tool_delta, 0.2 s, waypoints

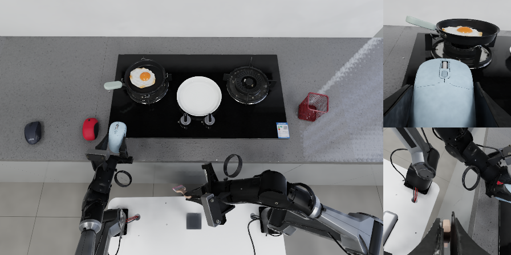R -7 658 59, -84 55 -2, -25 -36 90, 5. L -271 796 263, 11 20 97, 99 0 -12, 55. Camera 893, -1 93 36, 100 1 0

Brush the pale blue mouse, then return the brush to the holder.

R500500500500500500495 L502544504478499506459
